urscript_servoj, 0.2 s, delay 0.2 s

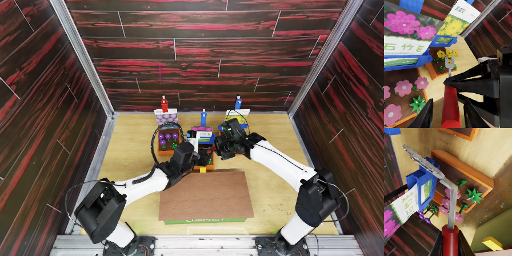R joints 32 97 79 -36 -7 102, 364 -50 174, 43 41 -81, -79 -26 -55, 18. L joints -43 88 50 16 2 -35, 340 -12 193, 66 -65 -38, -41 -73 55, 40. Camera -116 53 914, 63 0 -78, 0 -100 0
servoj([0.5539, 1.6954, 1.3756, -0.6274, -0.1227, 1.7813]) # right
rq_move(206) # right
servoj([-0.7482, 1.5344, 0.8683, 0.2848, 0.0382, -0.6078]) # left
rq_move(147) # left

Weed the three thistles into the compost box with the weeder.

rq_move(241) # right
servoj([-0.7482, 1.5417, 0.8691, 0.2981, 0.0382, -0.6133]) # left
rq_move(158) # left
